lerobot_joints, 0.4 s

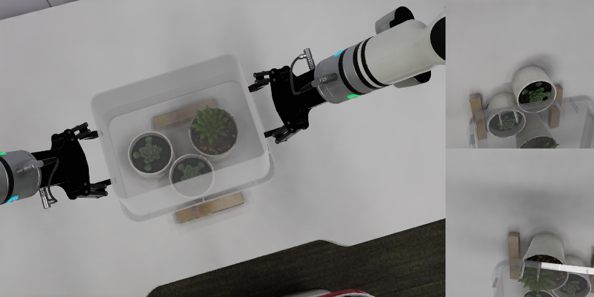R joints 36 94 -97 -84 69 81 112, 370 -90 233, 13 53 -84, -98 -9 -20, 64. L joints -28 -82 102 93 -77 -72 244, 355 156 232, 20 -51 -84, 98 6 20, 64. Camera 152 25 986, 23 -6 -97, -23 -97 0
{"right_j1.pos": 35.6, "right_j2.pos": 94.0, "right_j3.pos": -96.9, "right_j4.pos": -84.1, "right_j5.pos": 69.2, "right_j6.pos": 81.2, "right_j7.pos": 112.5, "right_grip.pos": 100, "left_j1.pos": -27.8, "left_j2.pos": -82.1, "left_j3.pos": 101.9, "left_j4.pos": 93.3, "left_j5.pos": -77.3, "left_j6.pos": -72.5, "left_j7.pos": 244.0, "left_grip.pos": 100}

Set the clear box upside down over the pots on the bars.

{"right_j1.pos": 37.1, "right_j2.pos": 94.9, "right_j3.pos": -97.6, "right_j4.pos": -84.4, "right_j5.pos": 68.1, "right_j6.pos": 80.9, "right_j7.pos": 113.9, "right_grip.pos": 99, "left_j1.pos": -29.1, "left_j2.pos": -83.0, "left_j3.pos": 102.9, "left_j4.pos": 94.6, "left_j5.pos": -75.3, "left_j6.pos": -72.3, "left_j7.pos": 241.1, "left_grip.pos": 100}
